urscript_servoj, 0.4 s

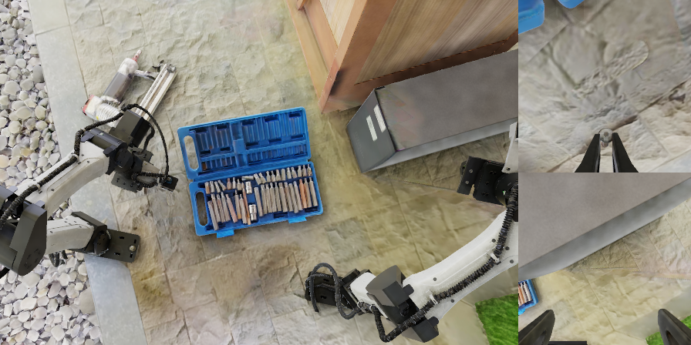R joints -41 89 111 -89 -19 -37, 268 -474 331, 50 0 -87, -1 -100 0, 94. L joints -16 78 38 -49 8 83, 176 234 35, -4 -14 -99, -99 15 2, 11. Camera 13 -91 1136, 21 4 -98, 20 -98 0
servoj([-0.7239, 1.5502, 1.9408, -1.5553, -0.3294, -0.6469]) # right
rq_move(0) # right
servoj([-0.2827, 1.3659, 0.6546, -0.8612, 0.1476, 1.4427]) # left
rq_move(224) # left

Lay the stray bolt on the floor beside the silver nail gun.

servoj([0.0184, 1.3657, 0.6814, -0.8905, 0.1958, 1.5880]) # left
rq_move(229) # left
